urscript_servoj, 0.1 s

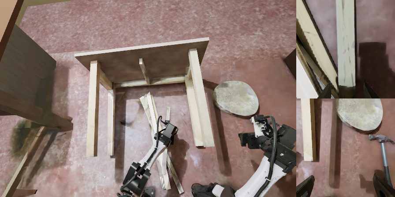R joints -41 91 112 -89 -18 -38, 272 -391 312, 49 -1 -87, 0 -100 1, 92. L joints -34 107 72 -42 -5 -24, 329 19 41, 24 -4 -97, -16 -99 0, 45. Camera 142 -3 1150, 40 11 -91, -3 -99 -14
servoj([-0.7230, 1.5802, 1.9569, -1.5549, -0.3081, -0.6548]) # right
rq_move(0) # right
servoj([-0.5933, 1.8725, 1.2545, -0.7380, -0.0948, -0.4176]) # left
rq_move(130) # left

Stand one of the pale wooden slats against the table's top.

servoj([-0.5886, 1.8844, 1.2328, -0.7085, -0.0933, -0.4044]) # left
rq_move(131) # left
